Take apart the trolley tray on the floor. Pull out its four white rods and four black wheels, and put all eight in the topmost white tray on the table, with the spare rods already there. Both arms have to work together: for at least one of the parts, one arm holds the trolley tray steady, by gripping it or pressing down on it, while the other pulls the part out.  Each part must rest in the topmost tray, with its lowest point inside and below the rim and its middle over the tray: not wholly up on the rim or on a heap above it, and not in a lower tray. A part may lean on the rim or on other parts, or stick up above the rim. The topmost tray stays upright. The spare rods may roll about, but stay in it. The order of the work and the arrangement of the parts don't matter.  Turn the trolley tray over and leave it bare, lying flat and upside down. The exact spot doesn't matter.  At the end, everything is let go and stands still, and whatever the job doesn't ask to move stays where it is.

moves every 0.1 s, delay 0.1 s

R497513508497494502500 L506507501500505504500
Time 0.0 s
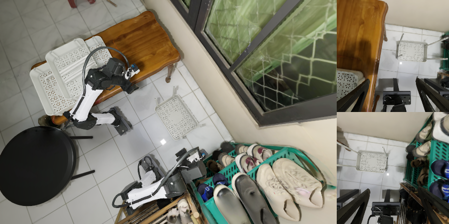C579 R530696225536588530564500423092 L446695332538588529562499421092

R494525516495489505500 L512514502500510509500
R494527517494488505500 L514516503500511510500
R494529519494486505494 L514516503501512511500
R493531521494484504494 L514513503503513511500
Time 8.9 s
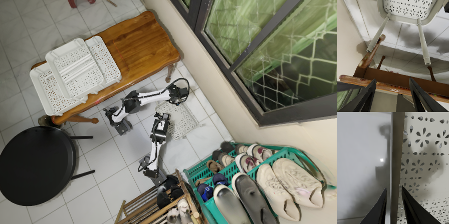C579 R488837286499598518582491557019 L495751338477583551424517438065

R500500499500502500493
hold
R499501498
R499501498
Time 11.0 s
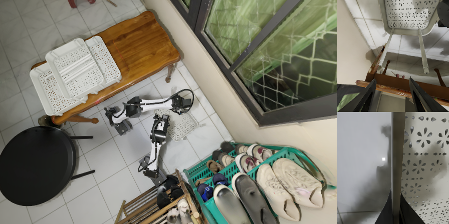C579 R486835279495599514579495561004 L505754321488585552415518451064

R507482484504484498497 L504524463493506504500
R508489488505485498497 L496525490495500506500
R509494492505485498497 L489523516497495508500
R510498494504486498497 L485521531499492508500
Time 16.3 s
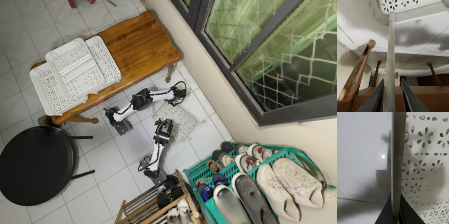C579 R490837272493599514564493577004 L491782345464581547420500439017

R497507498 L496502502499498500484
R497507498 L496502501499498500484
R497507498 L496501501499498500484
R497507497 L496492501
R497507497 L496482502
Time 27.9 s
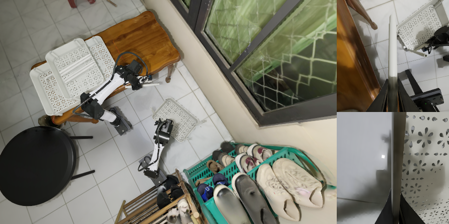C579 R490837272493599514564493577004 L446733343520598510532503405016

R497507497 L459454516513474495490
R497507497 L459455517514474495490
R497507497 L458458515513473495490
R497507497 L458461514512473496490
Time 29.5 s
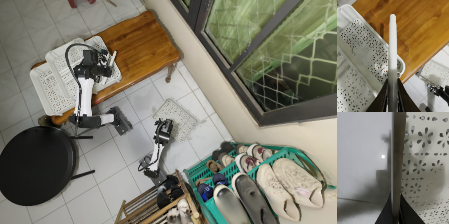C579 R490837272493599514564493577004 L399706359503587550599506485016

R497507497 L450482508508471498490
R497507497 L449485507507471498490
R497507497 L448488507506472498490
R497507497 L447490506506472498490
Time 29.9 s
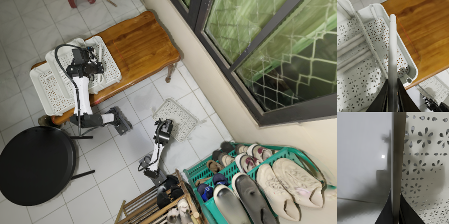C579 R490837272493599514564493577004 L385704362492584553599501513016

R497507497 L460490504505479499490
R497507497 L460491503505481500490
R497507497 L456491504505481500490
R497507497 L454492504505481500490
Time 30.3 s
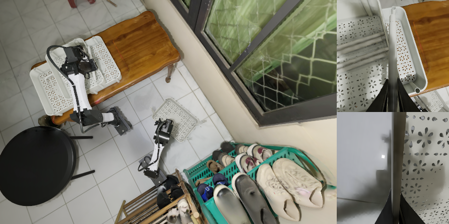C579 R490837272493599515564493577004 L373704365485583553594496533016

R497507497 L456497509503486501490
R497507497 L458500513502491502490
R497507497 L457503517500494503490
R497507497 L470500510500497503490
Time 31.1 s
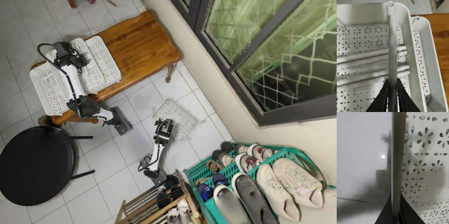C579 R490837272493599515564493577004 L357710376481584551592497539016

R497507497 L494514501498505504490
R497507497 L494513498499503503490
R497507497 L494515495499501503490
R497507497 L495514494
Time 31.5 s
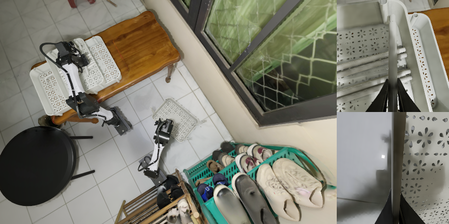C579 R490837272493599515564493577004 L357715378483584551594498535016

R497507497 L495511493
R497507497 L495508493
R497507497 L495507493
R497507497 L495507492
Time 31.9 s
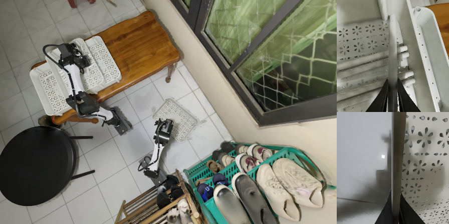C579 R490837272493599515564493577004 L356719378483584551594498534016

R497507497 L495507492
R497507497 L495502492500500503519
R497507497 L496501491499500502519
R497507497 L496500490499500502515
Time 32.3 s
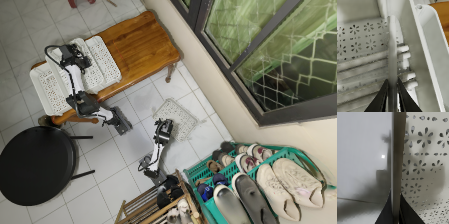C579 R490837272493599515564493577004 L356720379483584551594499534033

R497507497 L496499490
R497507497 L496500490
R497507497 L496500490
R497507497 L495500490
R497507497 L495499490
R497507497 L496499490
R497507497 L496499490
R497507497 L495499490
R497507497 L495499490
R497507497 L495499490
R497507497 L495499490
R497507497 L495499490
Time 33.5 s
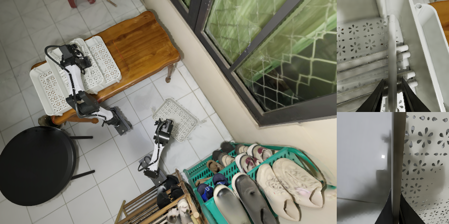C579 R490837272493599515564493577004 L356720379483584551594499533033

R497507497 L496499491
R497507497 L497500494
R497507497 L498499496
R497507497 L498499497
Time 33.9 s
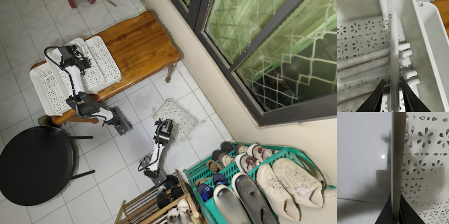C579 R490837272493599515564493577004 L356720377483584551594499533033

R497507497 L498499497
R497507497 L498499497
R497507497 L498499497
R497507497 L498499497
R497507497 L498499497
R497507497 L498499497
R497507497 L499499498
R497507497
R497507497
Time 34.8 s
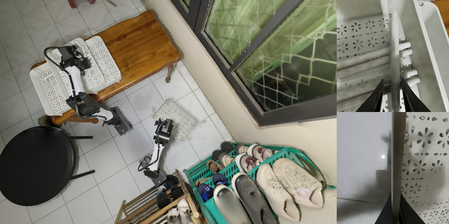C579 R490837272493599515564493577004 L356720377483584551594499533033

R497507497
R497507497 L497479492501498500500
R497507497 L495458484501497499500
R497507497 L488445471506493498500
R497507497 L482437466512490499500
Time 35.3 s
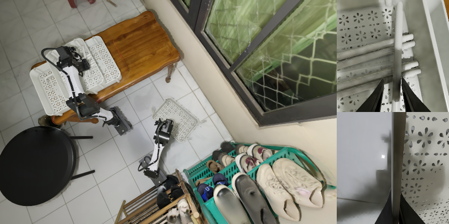C579 R490837272493599515564493577004 L354715369483587546593498538033

R497507497 L486448462513490498500
R497507497 L492458468513492497500
R497507497 L497468471511494496500
R497507497 L500479481508496496500
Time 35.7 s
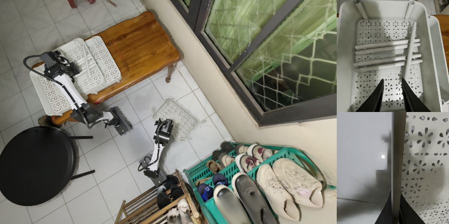C579 R490837272493599515564493577004 L349702353477583551587493550033

R497507497 L503482480509496496505
R497507497 L505484475509495496505
R497507497 L506484467509493495500
R497507497 L507487477508495495500
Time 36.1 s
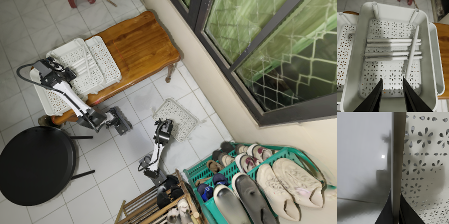C579 R490837272493599515564493577004 L349696342474580555582488556038

R497507497 L511490479509495495500
R497507497 L515494477509495494500
R497507497 L518492470510493493500
R497507497 L514490480509495495500
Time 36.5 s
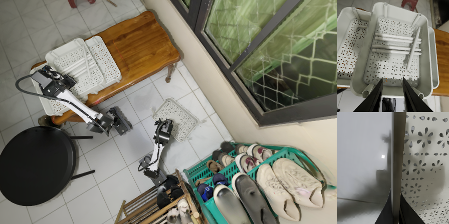C579 R490837272493599515564493577004 L352694331471577558576481563038

R497507497 L520493484510496495500
R497507497 L526499484511496493500
R497507497 L532500480512495492500
R497507497 L525496488510497495500
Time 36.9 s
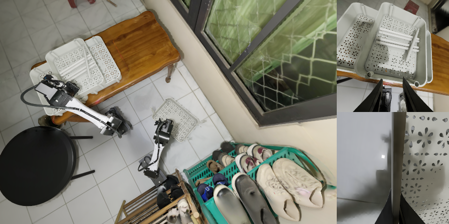C579 R490837272493599515564493577004 L360693322468572561569473567038

R497507497 L528500499509504494500
R497507497 L533506505507508491500
R497507497 L539510506507510490500
R497507497 L540507513504516491505
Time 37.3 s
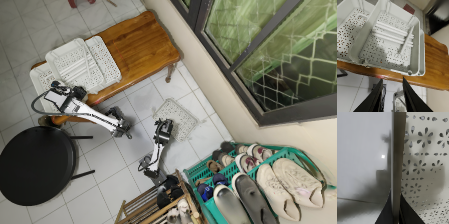C579 R490837272493599515564493577004 L370695319473570566570466564038

R496507497 L540506518502522491505
R497507497 L536507521498524491500
R497507497 L533507521496525492500
R497507497 L531508520494525494500
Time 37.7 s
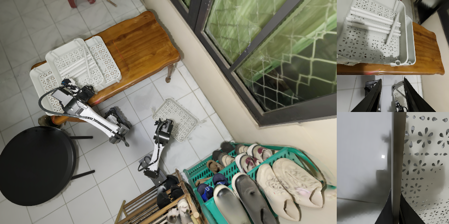C579 R490837272493599515564493577004 L383697323495572570581462544042

R497507497 L529507519493524496500
R497507497 L529505517493523499505
R497507497 L528504515493523501505
R497507497 L528502513494522503500
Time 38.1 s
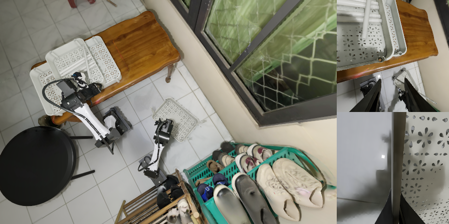C579 R490837272493599515564493577004 L394701328516577561590463523046

R497507497 L528499512495523504500
R497507497 L528496511498523506500
R497507497 L529494510500523507500
R497507497 L529492507502524508500
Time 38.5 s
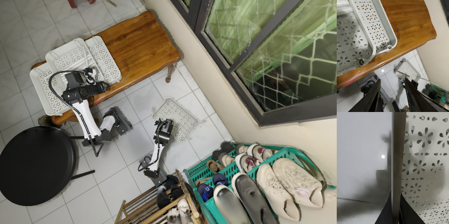C579 R490837272493599515564493577004 L404703330528582550595467500046

R497507497 L529490507503524509500
R497507497 L530490507505524509505
R497507497 L531491506505524509505
R497507497 L535494508503524508500
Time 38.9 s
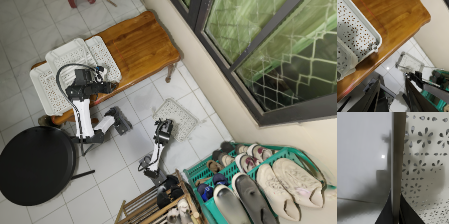C579 R490837272493599515564493577004 L414702330534584542593476474050

R497507497 L539496511501523507500
R497507497 L528497512500516504500
R497507497 L527503513496510503500
R497507497 L531508514492509502500
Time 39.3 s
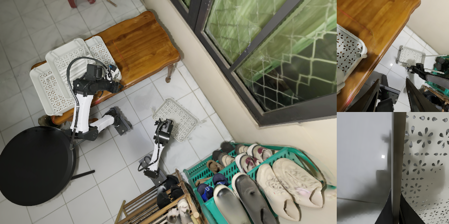C579 R490837272493599515564493577004 L424705331536588531588480456050

R497507497 L535508513491508501500
R497507497 L536514513488505501500
R497507497 L537516511487503502500
R497507497 L534516510488502502500
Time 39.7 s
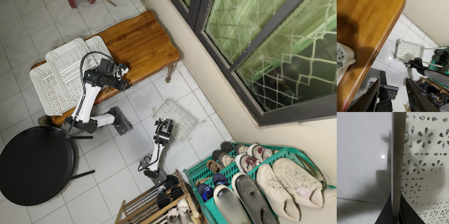C579 R490837272493599515564493577004 L434712334534593513584476451050

R497507497 L534519508487500503505
R497507497 L535521507486499503505
R496507497 L534521506487499503500
R497507497 L533524503486498504500
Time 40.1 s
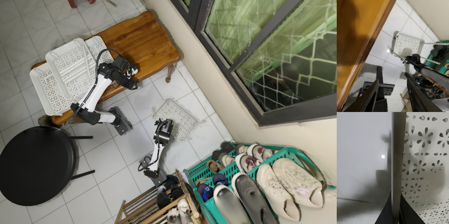C579 R490837272493599515564493577004 L442721334528596497585474455055

R497507497 L534525499486498505500
R497507497 L534524498487498505500
R497507497 L533527496487497505500
R497507497 L533528494486497506500
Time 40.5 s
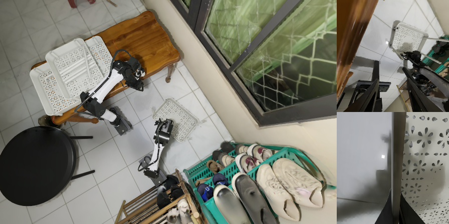C579 R490837272493599515564493577004 L449731333519597482588475459055

R497507497 L532528493487497506500
R497507497 L531531490487497507505
R497507497 L530532488487496508505
R497507497 L530531488488496508500
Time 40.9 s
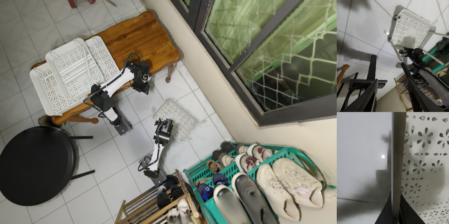C579 R490837272493599515564493577004 L456743328507594466591480464059

R497507497 L528533486488496509500
R497507497 L526534484489495509500
R497507497 L525536482489495510500
R497507497 L522537479490495510500
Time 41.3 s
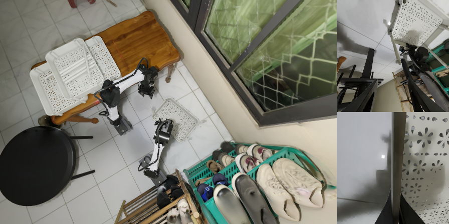C579 R490837272493599515564493577004 L460753324497590456594487468059

R496507497 L520538477490496511500
R497507497 L517538475490496511500
R497507497 L513531480492496509500
R497507497 L510531479494496507500
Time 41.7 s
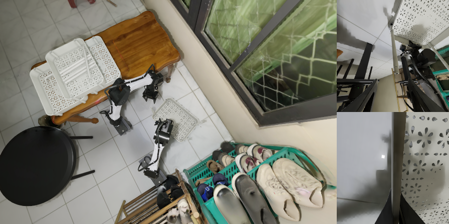C579 R490837272493599515564493577004 L464764318488585449595495470059

R497507497 L507530478495497507500
R496507497 L503531475494498508500
R496507497 L502530476494498507500
R497507497 L502523481495497506500
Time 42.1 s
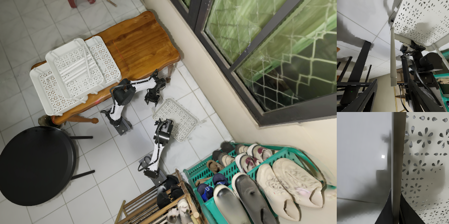C579 R490837272493599515564493577004 L464771313485584447596499471059

R497507497 L502519483496498504505
R496507497 L502518484496498503505
R496507497 L501517484496499503500
R497507497 L501516485496499503500
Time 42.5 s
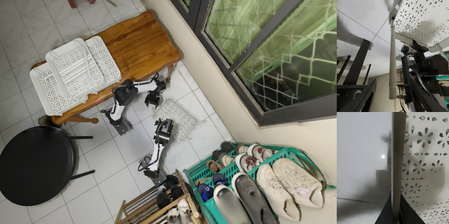C579 R490837272493599515564493577004 L464775311484583446596501472063

R497507497 L502516486497499503500
R497507497 L502516486497499502500
R497507497 L501515485497499503500
R497507497 L501513486496499503500
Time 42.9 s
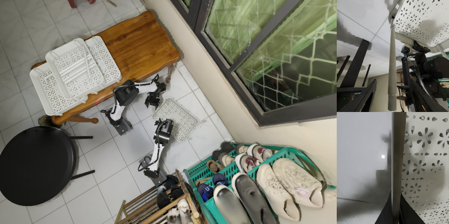C579 R490837272493599515564493577004 L463777309484583446596501472063

R497507497 L502511488497499502500
R497507497 L503510490497499502500
R497507497 L502509491497499502500
R496507497 L503508491497499502500
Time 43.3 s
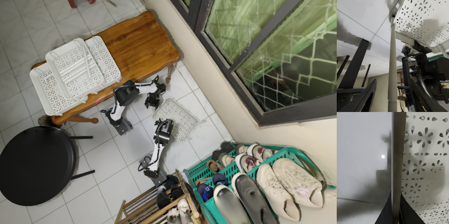C579 R490837272493599515564493577004 L463778308484583446596501472063

R497507497 L503508491497499502500
R497507497 L503508491497499502500
R497507497 L503508491497499502500
R497507497 L503508491497499502500
R497507497 L502506493497499502500
R497507497 L502503496
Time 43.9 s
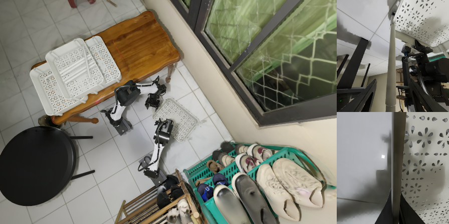C579 R490837272493599515564493577004 L463780306482581444596502473063

R497507497 L502501499
R497507497
R496507497
R497507497
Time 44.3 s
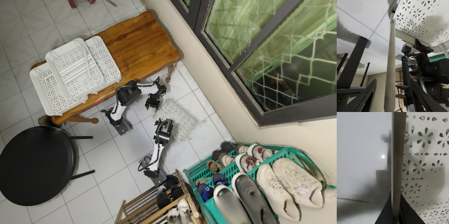C579 R490837272493599515564493577004 L463780306482580443596503474063

R497507497
R497507497 L502499501
R497507497 L502499501
R497507497 L502499502
R497507497 L502499502
R496507497
R496507497
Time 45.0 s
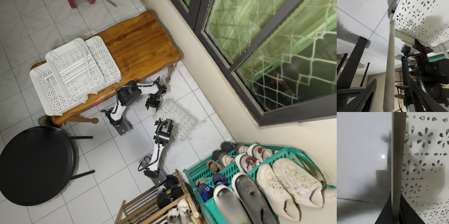C579 R490837272493599515564493577004 L464780306483581443596502474063

R497507497
R497507496
R497507497
R497507497
R497507497 L498504503500500500485
R497507497 L496508506500500500485
R497507497 L496507506500500500460
